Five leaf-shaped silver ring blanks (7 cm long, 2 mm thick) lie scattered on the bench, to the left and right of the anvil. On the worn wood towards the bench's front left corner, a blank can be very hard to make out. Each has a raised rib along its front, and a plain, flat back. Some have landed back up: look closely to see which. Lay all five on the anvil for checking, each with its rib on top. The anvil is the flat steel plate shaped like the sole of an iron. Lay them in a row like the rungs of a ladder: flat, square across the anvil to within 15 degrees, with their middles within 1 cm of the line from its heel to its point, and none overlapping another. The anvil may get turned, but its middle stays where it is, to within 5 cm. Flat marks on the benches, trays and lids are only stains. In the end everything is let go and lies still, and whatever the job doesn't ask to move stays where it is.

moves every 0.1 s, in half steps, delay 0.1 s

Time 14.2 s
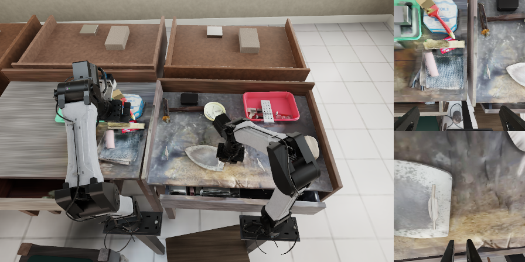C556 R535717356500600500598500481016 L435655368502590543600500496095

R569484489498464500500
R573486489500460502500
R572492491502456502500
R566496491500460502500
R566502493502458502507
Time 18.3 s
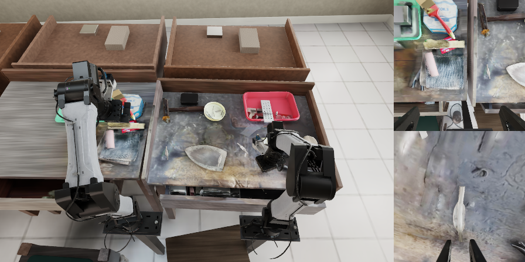C556 R574726352500600500593500537023 L435655368502590543600500496094

R500514498498504502500
R498514496496504502500
R498514496496504502500
R500500500500500500500
hold
R500498500
R500496500
hold
R500496500500500500478
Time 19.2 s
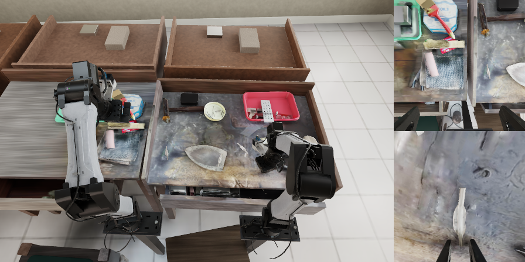C556 R574728352500600500593500537023 L435655368502590543600500496094

R500496500500500500478
R500496500500500500493
R500496500
hold
hold
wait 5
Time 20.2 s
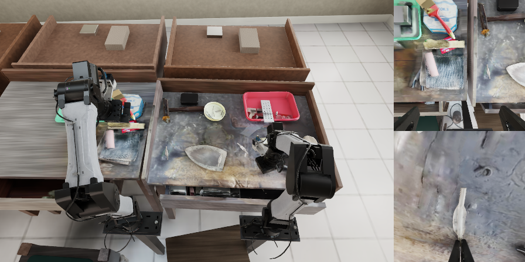C556 R574727352500600499593501537004 L435655368502590543600500496094

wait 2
R500498504
R500498504
R500492504
R498486504
R484472505500506500497
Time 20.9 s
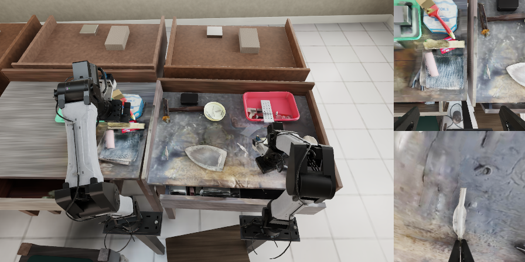C556 R574727352500600499593501537004 L435655368502590543600500496094

R468464505500512500497
R442462503498522500497
R424464501496530500497
R430472497494532500497
R430478497494538500497
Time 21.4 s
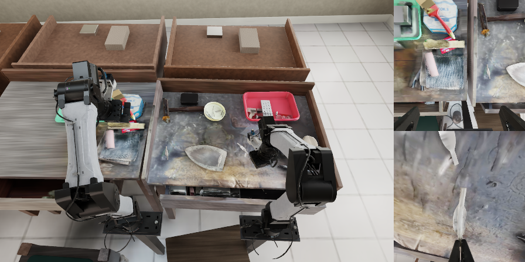C556 R565719354500600501595500532004 L435655368502590543600500496094

R426484499496544500497
R422488501496544498497
R418494502494546498497
R418502504494548498497
R424508503492546496497
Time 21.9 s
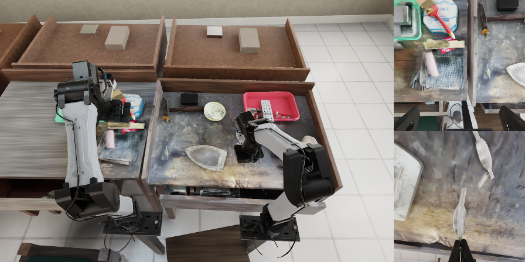C556 R549714356499600502599501513004 L435655368502590543600500496094

R422514502494546496497
R422516506494548496497
R422520506496546496497
R430522507496542496497
R444524503496538496497
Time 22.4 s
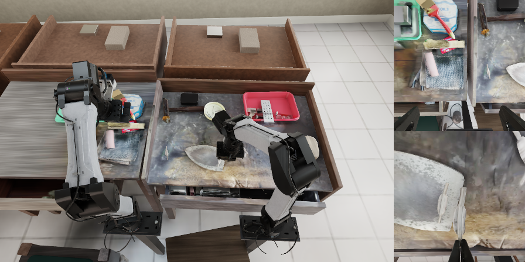C556 R532715358499600500600501492004 L435655368502590543600500496094

R454524504498532496497
R464522502498526496497
R468520503498522496497
R474520505500518496497
R478520503500514496497
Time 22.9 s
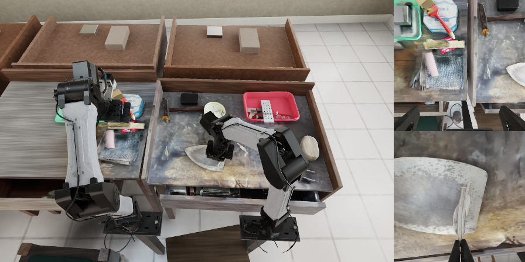C556 R524716358499600499597501477004 L435655368502590543600500496094

R480520503500512496497
R480520503500510496497
R478522505500510496497
R480522505500510496497
R484520503500508496497
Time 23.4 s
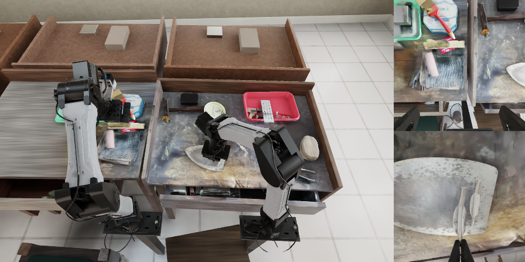C556 R520717359499600499596501471004 L435655368502590543600500496094

R490518502500506496497
R494516502
R494516502
R496516502
R496516502
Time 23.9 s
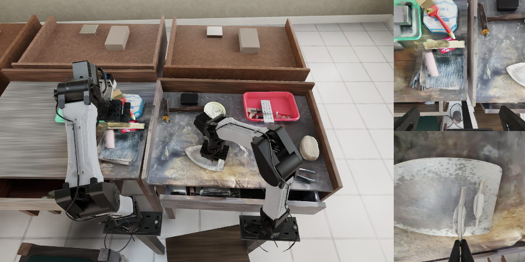C556 R519718359499600499595501469004 L435655368502590543600500496094

R498514502
R500508502
R500502504
hold
hold
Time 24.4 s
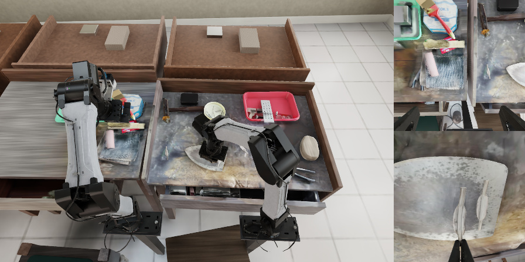C556 R518720359500600499595499468004 L435655368502590543600500496094

hold
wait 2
R502510498500494500497
R502516498500492500497
R502520496500490500497
R506524494498490500497
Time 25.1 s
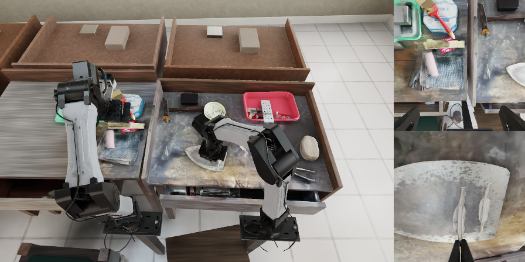C556 R518720360500600500595500469004 L435655368502590543600500496094

R508526490498488498497
R509524488496490498497
R508524490496492498497
R508524490498494498497
R509522488498494498497
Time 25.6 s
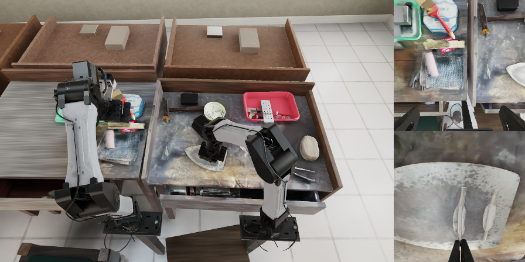C556 R518723360500600501596500472004 L435655368502590543600500496094

R511516488496494498497
R508512490496494500497
R508510490496494498497
R508510490
R509510488
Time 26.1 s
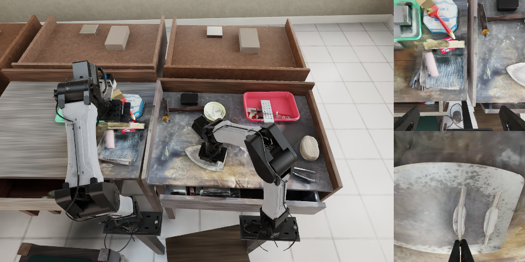C556 R518724360500600501596500473004 L435655368502590543600500496094

R509508488
R506506492
R502502496
hold
hold
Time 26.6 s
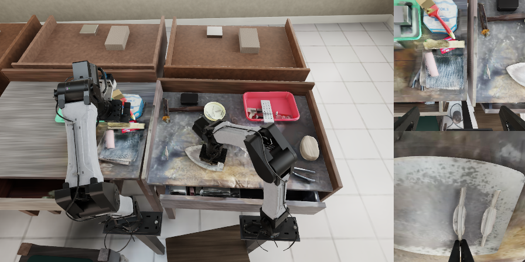C556 R519725359501600499597499475004 L435655368502590543600500496094

hold
R500498498
R500498498500502502514
R500498498500502502513
R500498500500502502510
R498496502
R498496500
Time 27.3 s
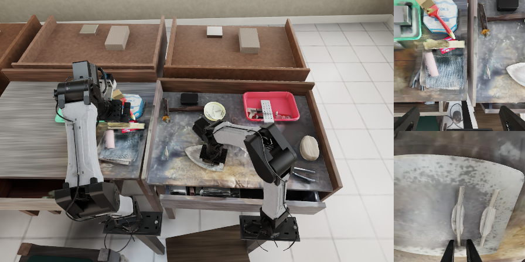C556 R519725359501600499597499475016 L435655368502590543600500496094

R496496500
R498490500
R500482502
R510468508500492500500
R519454513500484500500
R537446528502470502500
R548440540504458502500
R558448547504448502500
R562454545504442502500
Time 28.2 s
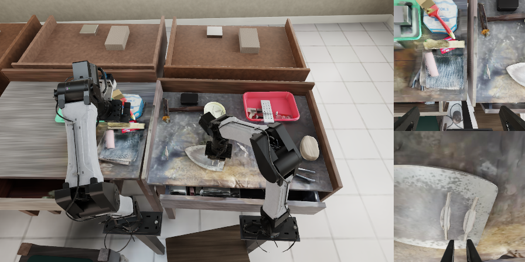C556 R525720362501600497599499486016 L435655368502590543600500496094

R562466545504438502500
R562468545504436502500
R560476547504434502510
R560482549504434502509
R558494547504434500511
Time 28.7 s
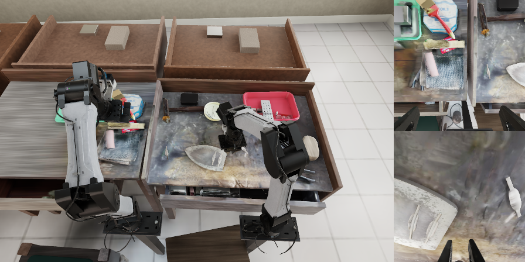C556 R538717369501600497598500518023 L435655368502590543600500496094

R554504542502438500506
R541508534500448498500
R533510533502456500500
R527508533504462500500
R525508533504468500500
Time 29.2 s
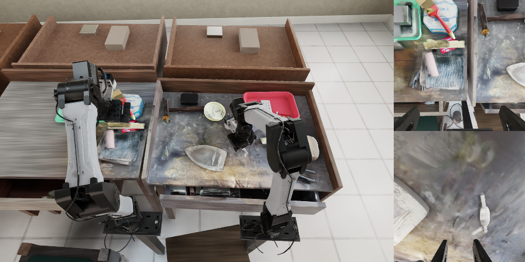C556 R548719374501600496589501546031 L435655368502590543600500496094

R523506531504474500500
R519504529504478500500
R513502527504484500500
R513502527504486500500
R513504527504486500500
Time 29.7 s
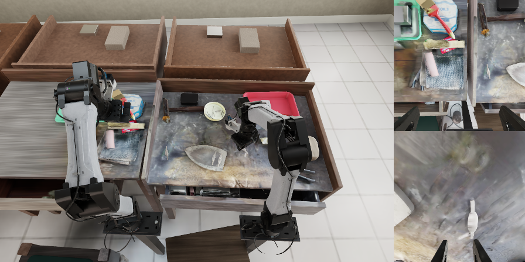C556 R552721376501600496582501557031 L435655368502590543600500496094

R515504525504486500500
R513502523504488498500
R509500520504490498500
R505498518504494498500
R505498518
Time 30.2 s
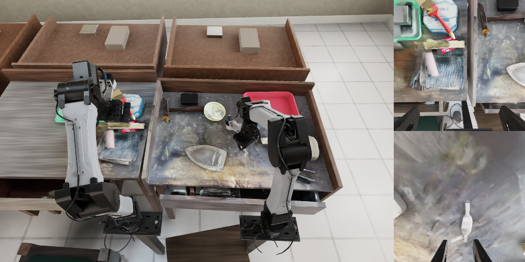C556 R553722377501600497578501562031 L435655368502590543600500496094

R505498518
R505498516
R503498514
R504498508
R502500504
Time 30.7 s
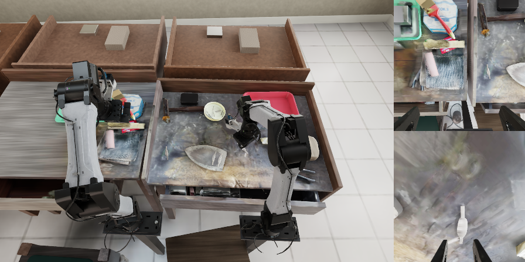C556 R554721379501600498578500563031 L435655368502590543600500496094

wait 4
R500506500
R500512500
R502516498500502502500
R502518496
R502522492500504502500
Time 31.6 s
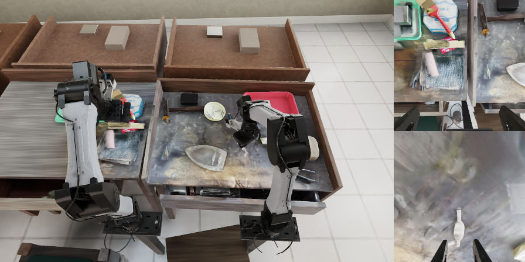C556 R554722381501600500578499563031 L435655368502590543600500496094

R501526486
R499528484
R499528486
R499526488
R499526486
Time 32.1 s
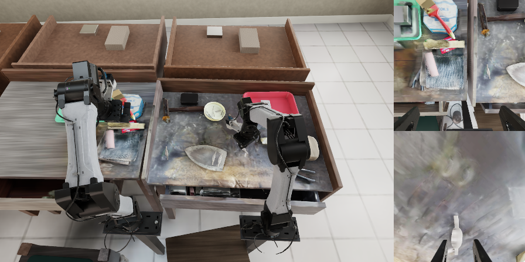C556 R554725381501600501578499563031 L435655368502590543600500496094

R499526484494502500500
R499526484492502500500
R499522482492502500500
R500500500500500500500
hold
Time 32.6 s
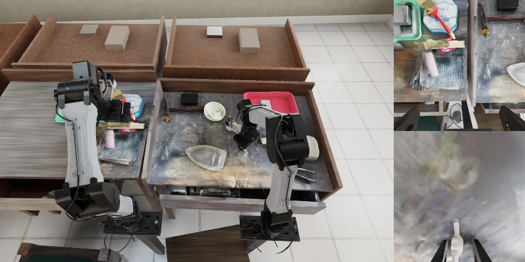C556 R554727381501600500578499563031 L435655368502590543600500496094

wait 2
R500500500500500500470
R500500500500500500470
R500500500500500500488
R500500500500500500489
R500500500500500500489
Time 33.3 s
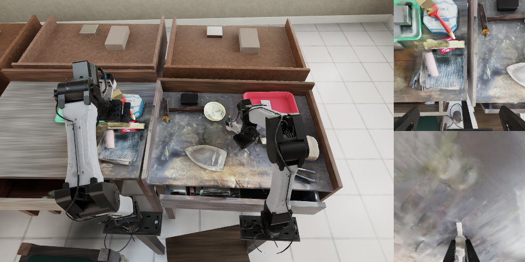C556 R554727381501600500578499563013 L435655368502590543600500496094

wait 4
R500494500 L508502500502504498500
R500486500 L516506501504508494500
R494472498502506506490 L534514504511518488500
R488460493501510512490 L550516504517526483500
R478450489505520524490 L564514507525536477500
R466440490508528534490 L574510511529540475500
R458436492512532543490 L581510516531544473500
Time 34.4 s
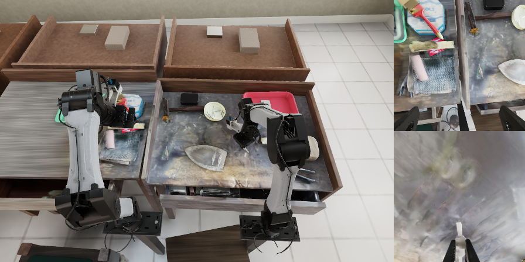C556 R554724381497600501581502559013 L440660367513588546599492486094

R453444484508534546490 L583510518533546471500
R449454482506534550490 L585510518533548471500
R447454484504534552490 L585506518535548472500
R447452488503532556490 L587504518537548472500
R444448491505532556490 L587504516537548470500
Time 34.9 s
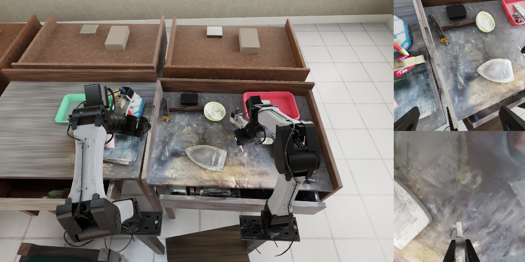C556 R548717379473596508588521543013 L454666368539577551590480462094

R444448491503528558490 L587502516537548470500
R442446491503526560490 L585500514537548470500
R442444493501524560490 L586500512539548470500
R442444493499522562490 L586500510539546468500
R440442493499518562490 L584498510539546468500
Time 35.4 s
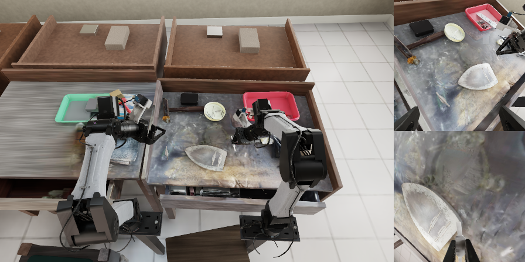C556 R540711377447584515584548527013 L468673369563561548574473438094

R442440493497516564490 L584496510539546468500
R442438491495512564490 L582496510539548468500
R442436491495510566490 L582502508537548468500
R442434489495508566490 L580504506537546468500
R443434487493504566490 L578502503539546468500
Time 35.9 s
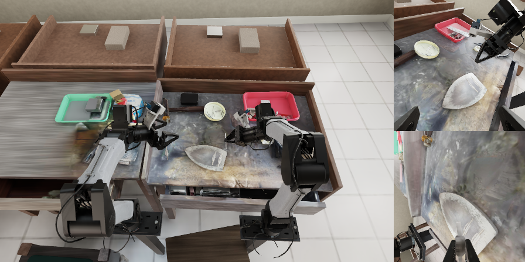C556 R532705376425563517566574515013 L482679370583541538551474418094

R442430489493500564490 L578500503540546466500
R442428491493498564490 L576500501540546466500
R441430487491492564490 L574500499538546466500
R439432483487488561490 L574498497540546466500
R435434481487482559490 L568496495539544468500
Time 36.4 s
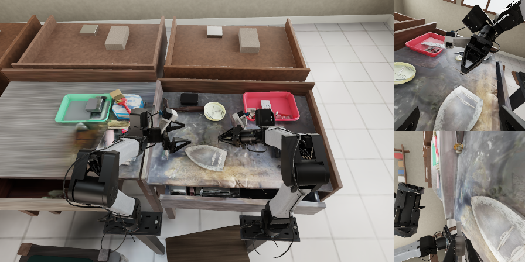C556 R524699376408536518537593505013 L496687372596521520524480405094

R441442479488480553490 L560492491537540470500
R455452482490482542490 L543484488531530475500
R461450482494482536490 L533480487529526479500
R463448482499482530490 L527478487525522483500
R467456478499484524490 L521484489519518487500
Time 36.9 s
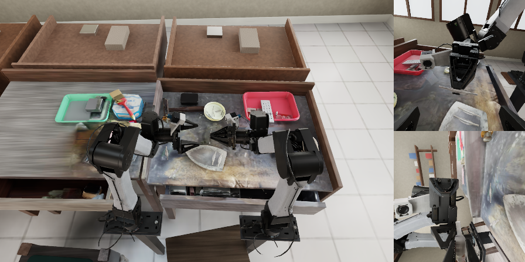C556 R516694375401512510512599495013 L505690372600505503504491400094

R475460479501484520490 L518484491514512493500
R481462479503486516490 L516482495512508495500
R485472479505490512490 L520486495508506496500
R487478477506490508490 L522488497506506496500
R491484478506492504490 L524494499
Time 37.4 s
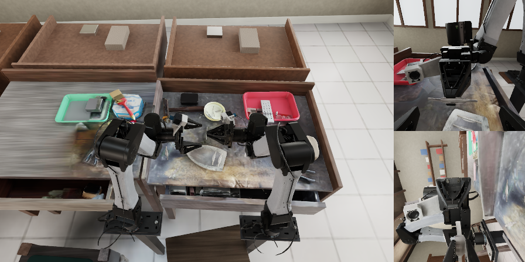C556 R512690375400502506502600493013 L508689371600501498498498400094

R491488480504494502490 L518498503
R493492480504494502490 L516500503
R493492480504494502490 L516500505
R493494484504494500490 L514500507
R496494490 L512500507
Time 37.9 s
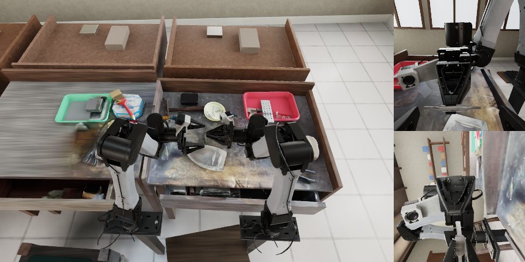C556 R512688373400501504500600494013 L511688370600501496496499400094

R498496496 L508500508
R500496498 L506500506
R500494498 L506500506
R500494500 L506500506
L506500506
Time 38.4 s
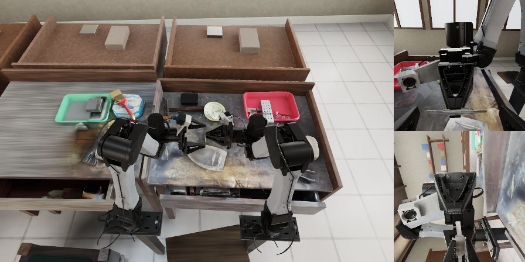C556 R511688372400501502501600495013 L511688370600501496496499400094

L504500504
hold
hold
hold
hold
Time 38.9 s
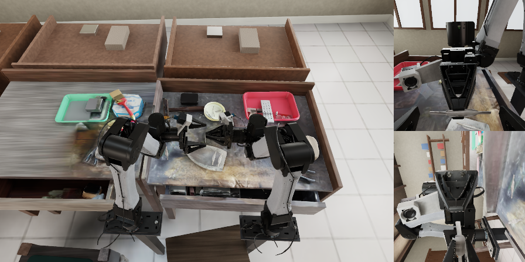C556 R511688372400501502501600495013 L512688371600501496496499400094

L500500500500500502461
L500500498500500502461
L500500498500500500480
L500500500500500500489
L500500500500500500489
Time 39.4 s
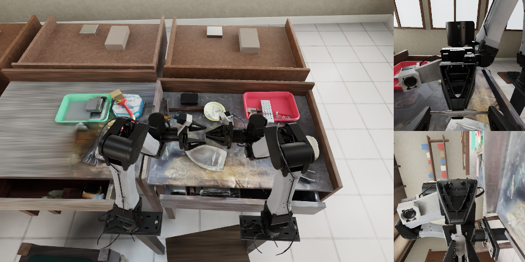C556 R511688372400501503501600495013 L512688371600501496496498400067

L500500500500500500489
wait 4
R500498500500500502521
R500498500500500502521
R500500500500500500517
R500506500
R500508500
R500506500
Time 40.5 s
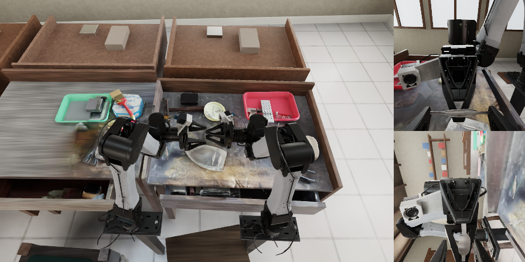C556 R511687372400500502500600496032 L512688371600501496496498400067

R508506500
R514504501
R536498508500506500500 L500502498502500504490
R555494512500512500500 L500504498502500506490
R579488524500522500500 L500508498501500514490
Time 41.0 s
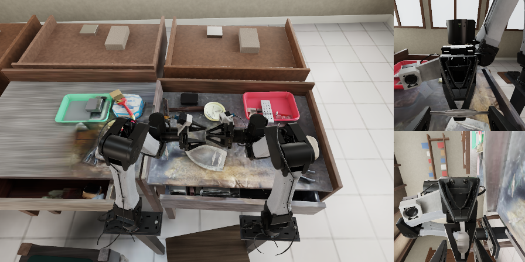C556 R513688372400501502501600494032 L512689371600502496496498400067

R587482526502526500500 L502508498503498518490
R575482523502522500500 L502508498503498520490
R575488525500524500500 L500522496501498524490
R577494527498526500500 L500534494499500530490
R579494528498526500500 L498536494499500532490
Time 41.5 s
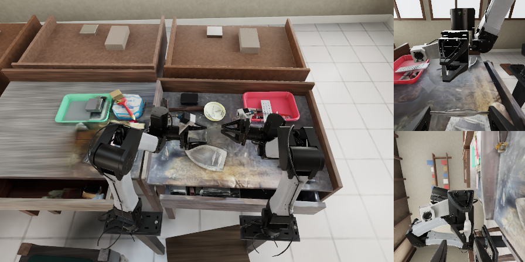C556 R528685379402500519500600495032 L513690371599512498498501400067

R581498530500528500500 L498534490500500534490
R583500530500528500500 L497536486500500536490
R579504530500528500500 L495534484500500536490
R583508534500530500500 L495534486500502540490
R584514536500532500500 L495534488502502544490
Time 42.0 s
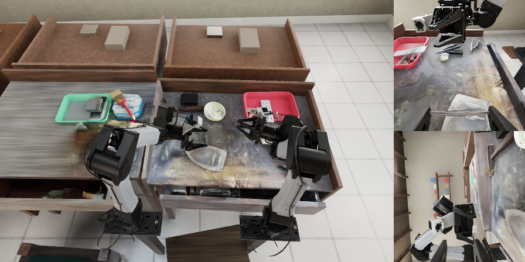C556 R544685384407501536499600495032 L513695371595532499498502400067

R569516533500526500500 L495526488502502536490
R557516531500522500500 L493530486502502540490
R547512528502518500500 L491534486502502544490
R537506524502514500500 L492530490504504548490
R527502517502512500500 L490532490504506552490
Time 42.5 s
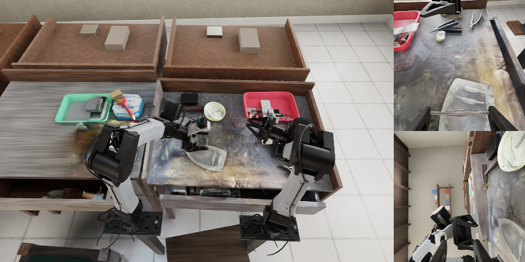C556 R554688388412501547498600495032 L514700370583555499496504400068

R517498513502508500500 L487540487502506554490
R515500513502506500500 L485550487499506556490
R516500511500506500500 L483558485497506558490
R516502511500506500500 L481556485499506558490
R514502509498506500500 L481550487499508558490
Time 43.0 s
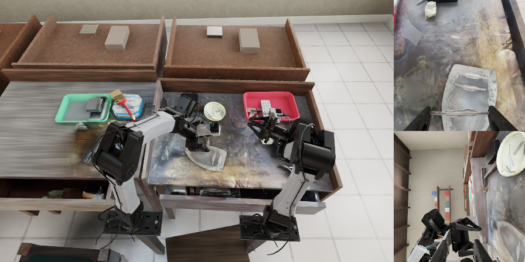C556 R556688389413500549498600496032 L515705370563578499488508401068

R508502506 L478546489499508556490
R504504504 L478546491499510556490
L475548487499510558490
L475546487499510556490
L475540487500510552490
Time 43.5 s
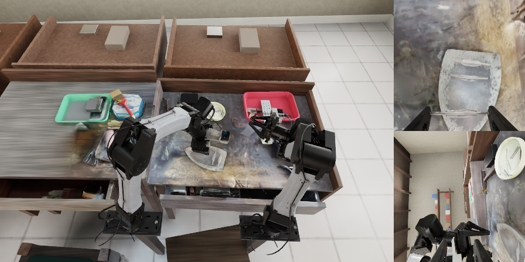C556 R557688390414501551498600495032 L516711370535594500478508403068

L474532489498508542490
L474530489496508540490
L476528489496508540490
L478528489496506536490
L479526485495506532490
